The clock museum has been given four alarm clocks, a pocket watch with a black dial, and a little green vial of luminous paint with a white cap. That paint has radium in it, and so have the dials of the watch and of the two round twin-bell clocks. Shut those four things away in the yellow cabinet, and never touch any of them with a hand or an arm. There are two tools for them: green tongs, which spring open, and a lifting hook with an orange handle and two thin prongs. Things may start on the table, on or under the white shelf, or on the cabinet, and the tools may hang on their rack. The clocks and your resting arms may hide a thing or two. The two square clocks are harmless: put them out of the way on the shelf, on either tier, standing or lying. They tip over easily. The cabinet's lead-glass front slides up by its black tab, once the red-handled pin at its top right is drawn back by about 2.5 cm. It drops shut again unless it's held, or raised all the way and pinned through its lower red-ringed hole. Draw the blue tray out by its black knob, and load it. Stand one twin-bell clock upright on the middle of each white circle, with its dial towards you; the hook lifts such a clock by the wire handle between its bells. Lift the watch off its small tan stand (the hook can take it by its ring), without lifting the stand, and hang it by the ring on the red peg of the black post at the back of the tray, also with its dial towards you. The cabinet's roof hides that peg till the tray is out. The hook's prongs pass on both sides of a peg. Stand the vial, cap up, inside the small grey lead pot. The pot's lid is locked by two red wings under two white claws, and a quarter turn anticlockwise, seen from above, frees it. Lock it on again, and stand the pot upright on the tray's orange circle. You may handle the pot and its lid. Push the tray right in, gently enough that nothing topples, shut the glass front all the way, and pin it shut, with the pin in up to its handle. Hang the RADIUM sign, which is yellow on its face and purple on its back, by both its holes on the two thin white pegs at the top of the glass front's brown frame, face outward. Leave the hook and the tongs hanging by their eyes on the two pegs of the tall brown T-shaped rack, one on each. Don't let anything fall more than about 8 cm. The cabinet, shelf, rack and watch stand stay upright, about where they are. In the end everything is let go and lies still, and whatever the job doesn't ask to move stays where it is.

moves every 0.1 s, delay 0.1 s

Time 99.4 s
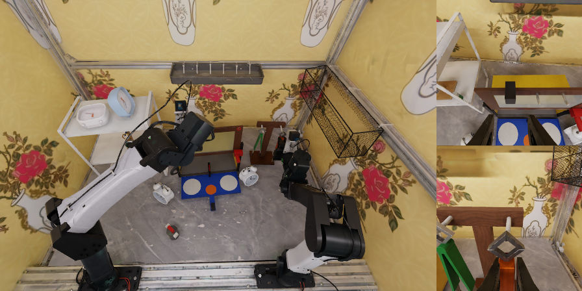C550 R569648384498503600600501502016 L474612356489550586599502511039

R500490492
R500495494
R501499497
R501501499
hold
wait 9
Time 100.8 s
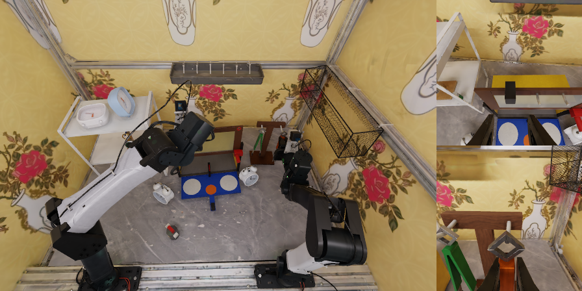C550 R569646383498501600600500502016 L474612356489550586599502511039

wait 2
R495498486500497500490 L505510491492501488500
R490498473499494500490 L509519482484503476500
R474489457502487494490 L512518476481504464500
R460477451505482489490 L511511472480503457500
R448468449508477486490 L509505470480502453500
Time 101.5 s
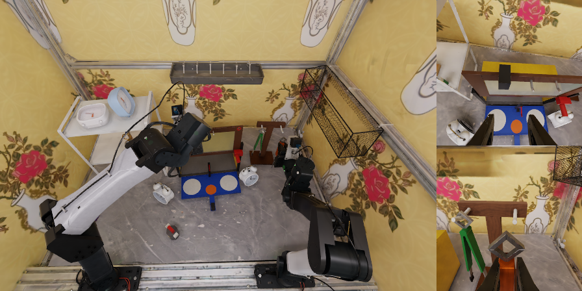C550 R566647374492502600600499508016 L476617352501562579598484511039

R444467449509475484490 L512502469480502452500
R440471450508473484490 L512504469479503453500
R440476450506473484490 L514504469479504453500
R441470450508474483490 L514502470480505453500
R442463450511475482490 L514499470480505453500
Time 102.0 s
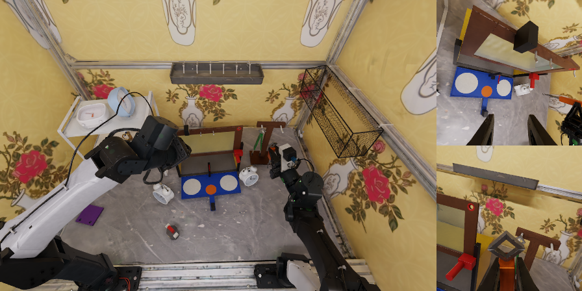C550 R546628353462488592591478535016 L473620340536570562577441523039

R441462451515476481490 L514495470481506453500
R440460452518476480490 L513492470481506453500
R434474457521475479490 L511493470482506454505
R429488463521474479490 L508492471482506455505
R425510470519473479490 L504497473484505460500
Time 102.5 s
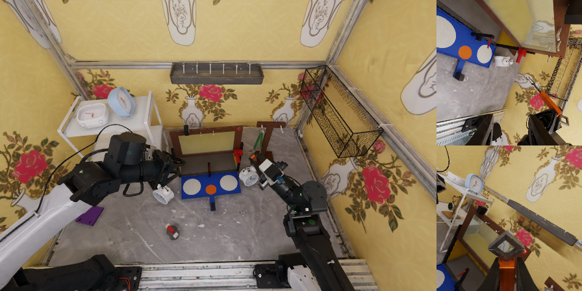C550 R521613332430480568567448553016 L471625329568557546540419542042

R425521474518473479490 L500502475485504466500
R426523475518474480490 L501503480489503475500
R428519473519474482490 L502501486492503481500
R436515475517476484490 L505494493497503487500
R444511478514479487490 L505492497499503491500
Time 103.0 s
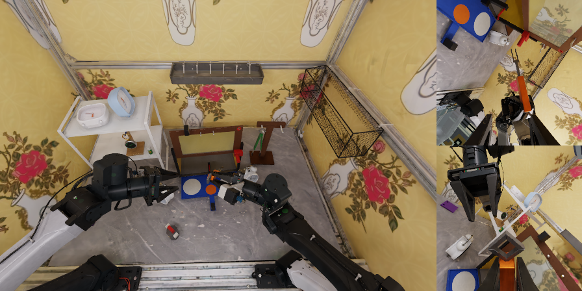C550 R490627321405495532525428565016 L468631321583541538513420558043

R460506486511485491490 L505493499500502495500
R471505490507490493490 L503496500500501498500
R484500495505495496490 L502498500
R491496496503497498490 L502498500
R496494499503499499490 L502498500
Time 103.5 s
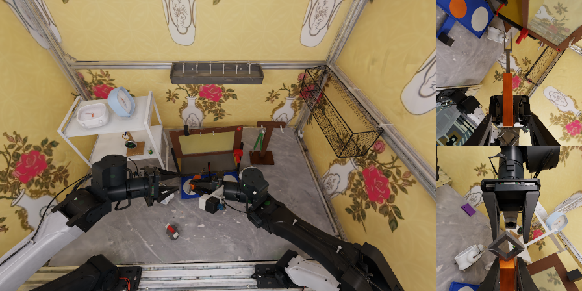C550 R478631317401502515508421561016 L469631321584539538511420559043

R498494501502500500490 L502498500
R498494501 L502498500
R498494501 L502498500
R497494500 L502498500
R497494500 L502498500
R497494500 L502498500
R497494500 L501498500
